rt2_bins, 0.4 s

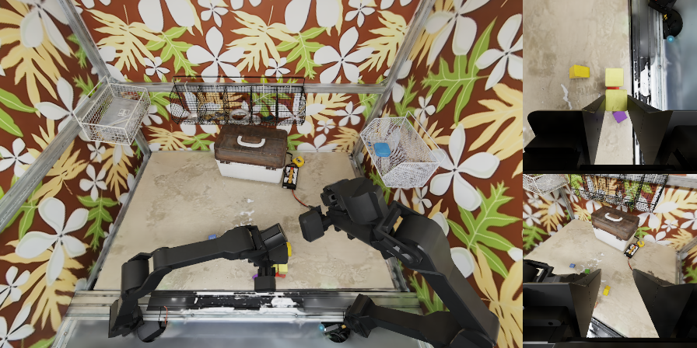R 217 -210 388, 70 34 -63, 43 -90 -1, 47. L 148 -97 108, 0 -39 -92, -100 1 0, 27. Camera -76 -59 881, 63 0 -78, 0 -100 0

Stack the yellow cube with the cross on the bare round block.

0 128 128 128 128 128 128 117 128 128 115 128 128 128 195
